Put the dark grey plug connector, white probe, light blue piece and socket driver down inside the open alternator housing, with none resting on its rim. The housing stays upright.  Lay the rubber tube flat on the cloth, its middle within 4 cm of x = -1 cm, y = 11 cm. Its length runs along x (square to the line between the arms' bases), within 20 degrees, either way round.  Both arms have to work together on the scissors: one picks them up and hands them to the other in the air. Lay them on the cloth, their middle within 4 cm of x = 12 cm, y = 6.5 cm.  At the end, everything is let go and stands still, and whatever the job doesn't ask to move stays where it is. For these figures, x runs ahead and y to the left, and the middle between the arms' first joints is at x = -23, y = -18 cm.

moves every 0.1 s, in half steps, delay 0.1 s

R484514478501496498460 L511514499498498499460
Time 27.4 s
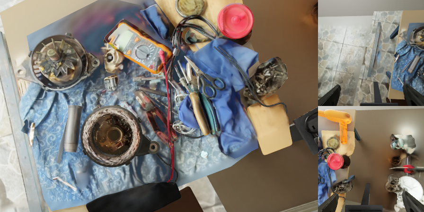C581 R590684353477589539588502547092 L395679248476587544589502545092

R469528455499490496460 L522526499499498497460
R468526451501490496476 L523524500500496500465
R469518449506486496494 L525514496502492501482
R468522447506482494500 L527514495502490501491
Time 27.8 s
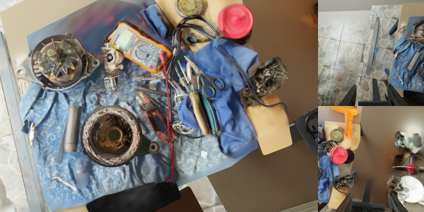C581 R585690346476591534584502555048 L399685249479589540590501544036

R465528442505478491500 L525518494502488501500
R465530442504476489500 L527524496501486498500
R465530442506476489500 L529526495499484497500
R464530445506476489500 L529526495499482496500
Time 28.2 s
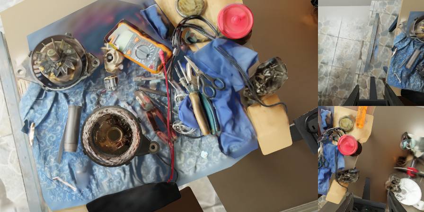C581 R577696334476593529572498569048 L404691249481591537589500546035

R466530444506476489500 L527526495499480496500
R466530446506478489500 L527526496499480496500
R466530446505478491500 L527526496499480497500
R465530448507478492500 L528528497499480497500
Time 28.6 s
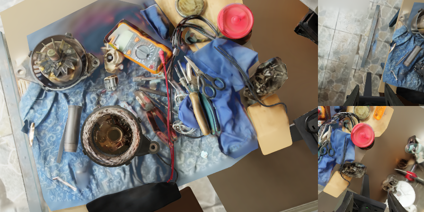C581 R570703323477595524558494581048 L410698248482594531586499551035

R463532447507478492500 L527528496499480496500
R465530448507478492500 L527526496499480496500
R465532448505478491500 L527526496499480496500
R461536448503478491500 L528528499499480496500
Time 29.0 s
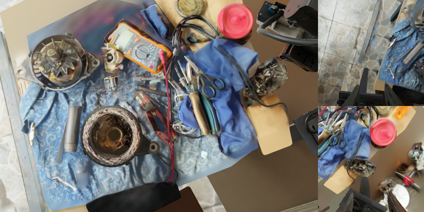C581 R563708313478595521542490590048 L415705247484596525582499557035

R460538450504478489500 L526528498499478496500
R461540448504478489500 L528530499499478496500
R459540446504476489500 L528532499499478496500
R461538448503476491500 L527532501498480495500
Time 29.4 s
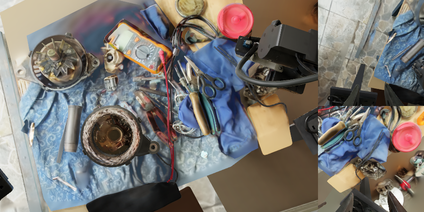C581 R556715302481597517525488596048 L421711247486597520578498562035

R459540446503476491500 L527532501498480495500
R459540446503476491500 L527536503496480494500
R459540446504476489500 L527538501494480494500
R459540446504474489500 L527540501494480494500
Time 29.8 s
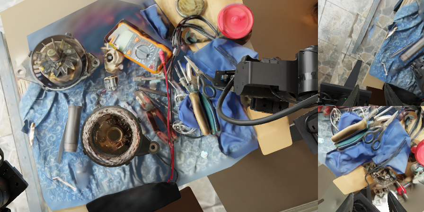C581 R550722292486598514508488599048 L426718246489598515574498567035

R456538443503472491500 L529540502496480494500
R452532443502472494500 L531540502496482494500
R448530442501470496500 L531540502494482494500
R440526439501468498500 L533542503494482492500
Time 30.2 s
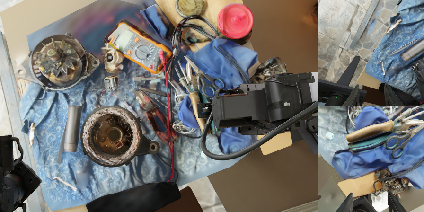C581 R545731283493599512492487599048 L431724246490599510569500572035

R441524438499466497500 L534542501495482490500
R441528438498466495500 L540552499491478489500
R442530436497466497500 L549560500490476486500
R445528439497466497500 L549564498488476485500
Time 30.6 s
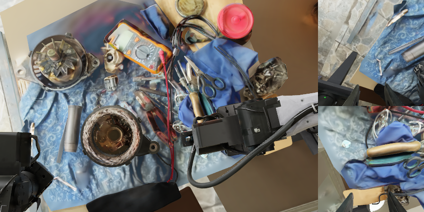C581 R537739274497599512475488596048 L437733246494600505564500577035

R457516452496474499500 L537546498491480489500
R462514462495482502500 L530538500494484492500
R464514469496488505500 L525536502498488493500
R468516470496490505500 L522538499498490495500
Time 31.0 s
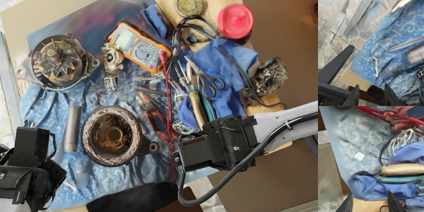C581 R534744269499599511466490593048 L442741246498600501559501581035

R472514471497492503500 L518532498498492495500
R475510474496492505500 L515526499499494497500
R474506476498494506500 L513520500499494497500
R476506477498494506500 L513518498499494497500
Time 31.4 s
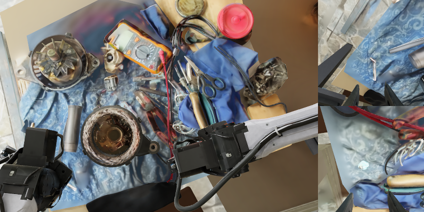C581 R532747267499599510464490593048 L443745246499600499557501582035

R477506480499494504500 L511518499
R476506479496494505500 L513518500
R476504479496496505500 L511518499
R477498481498496506500 L509512499
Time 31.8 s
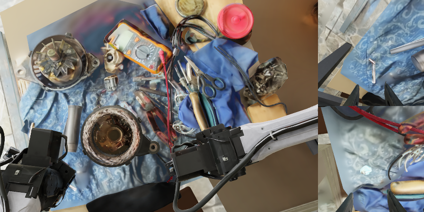C581 R532749266499599511462490592048 L445748246499600499556501583035

R479494482498496506500 L506506500
R478492484497496508500 L506504502
R480492485496496507500 L506502502
R482492485496496505500 L506502502
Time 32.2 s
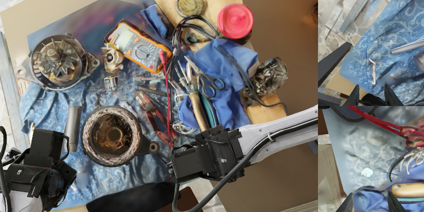C581 R531750265499599510462490592048 L445749246499600499556501583035

R484492486498496506500 L506502502
R485494488 L504502501
R490498492
R494500498
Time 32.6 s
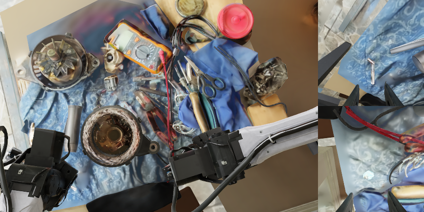C581 R529749263497599510461490591048 L445749246500600499555501583035

hold
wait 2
R494510498 L500512500
R491520497 L499522502498498499500
R494518498 L501518498
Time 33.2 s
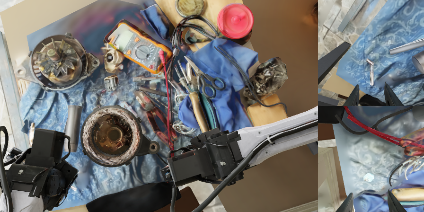C581 R528750263496599509461490591048 L445751246500600499555501584035

R498518499 L501518498
R498516499 L499516502
R498518499 L498520499
R504516501 L499512497
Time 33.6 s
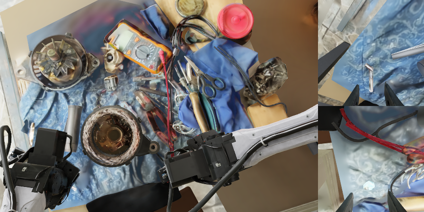C581 R526753262495599509461490591048 L446754246500600499554501584035

R506516502 L499512497
R508518503 L500512500
R508522503 L498516499
R513522505 L498514499
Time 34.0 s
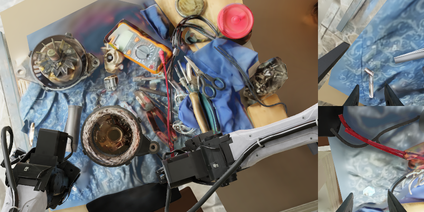C581 R525754262494599509461490591048 L446756246500600499554501584035

R517520506500502494500 L498508499
R519516506501502492500
R521516507503502492500
R519514506503502492500
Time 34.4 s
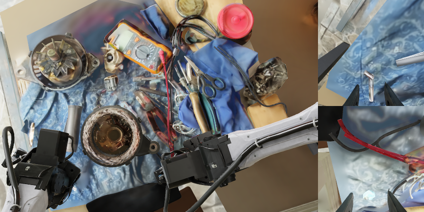C581 R525755262494599509461490591048 L446757246500600498554501584035

R518512508502502494500
R519512506502502494500
R517510506
R508504503
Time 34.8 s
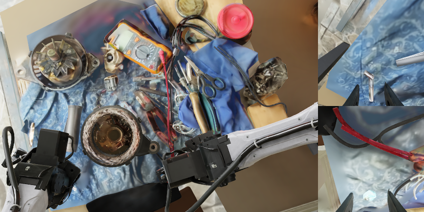C581 R527757263496599509461490591048 L446757246500600498554501584035

hold
hold
hold
R502500501500500500462 L499502497500500500471
R502500501500500500462 L498502499500500500471
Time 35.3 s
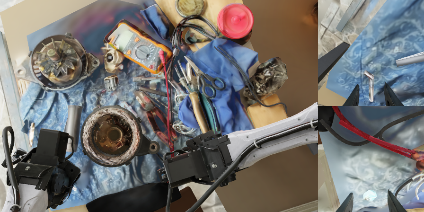C581 R527757263497599509461490591027 L446757247500600499554501584018

R500498500500500500483 L497502497500500500489
R500498500500500500492 L497502497
R498498499500500500491 L498502495
R498498499500500500491 L497502497
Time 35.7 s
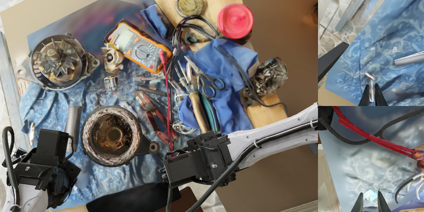C581 R527757263497599510461490591019 L446757247501600499554500584007

L498502495
L498502495
L498502495
L498502495
L498502495
R496498499 L498502495
L498502495
L498502495
L498502495
R496498499 L497502497
L497502497
L498502495
L498502495
L498502495
L498502495
L498502495
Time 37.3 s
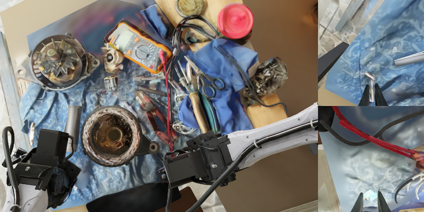C581 R527757263496599509461490591019 L446757247501600499554500584007

L498502495
L498502495
R500474500497506501490 L504466501497506501500
R500450500497512501490 L509432505497510501500
R496444499494522504490 L521408531504518499500
R490446499492528510490 L534396569520524496500
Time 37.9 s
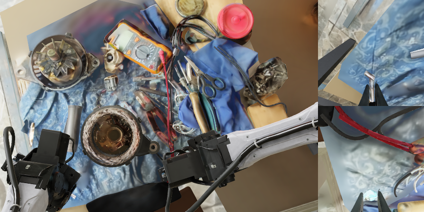C581 R528754263500600510464491593019 L446752243499600490556508582007

R492446499492534512490 L537396570520528496500
R492452499494526513490 L527424550516522497500
R489450501493528514490 L530428548514524496500
R491448501494530513490 L532424547510526497500
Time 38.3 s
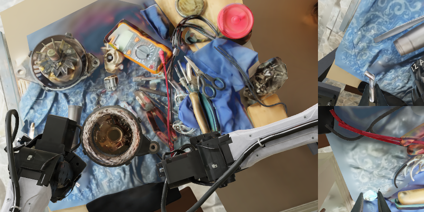C581 R528750262500600508477493597019 L451741249499600494565505576007

R491444501492534512490 L543414559511530498500
R489450502493526514490 L534436550510524497500
R490450505491528514490 L533440545509524499500
R492448506492532512490 L538434545505526498500
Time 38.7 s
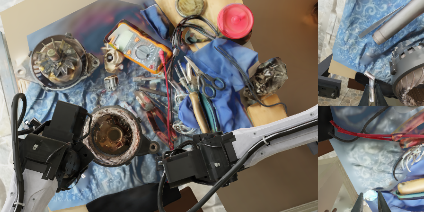C581 R528747261499600506490494599019 L456731255499600495573504568007

R492444506492536512490 L546422556508530496500
R490450503494528513490 L534440548510524497500
R492450504493528514490 L539444547512524496500
R494448504494532513490 L544442549511526498500
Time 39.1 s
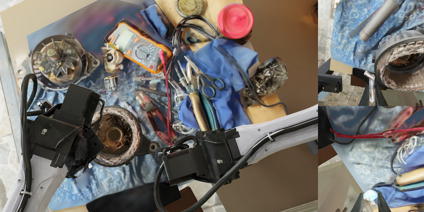C581 R527743261498600504504496600019 L462723261499600496580503559007

R496444507492536512490 L556434559514530496500
R492436506490544516490 L557464562510532497500
R492430506490550516490 L555496561504534499500
R492430506490550516490 L538536543500534500500
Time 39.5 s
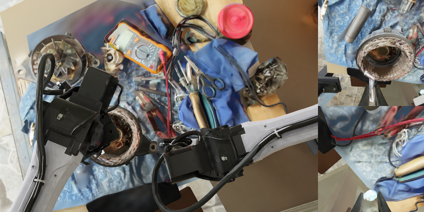C581 R527738261497600502523499597019 L471719270500600499588500547007

R490436505490546516490 L523558525500534500500
R494442506491544514490 L512566515503534499500
R496454507492530510490 L504546501497526501500
R496452507492530512490 L503552497497522501500
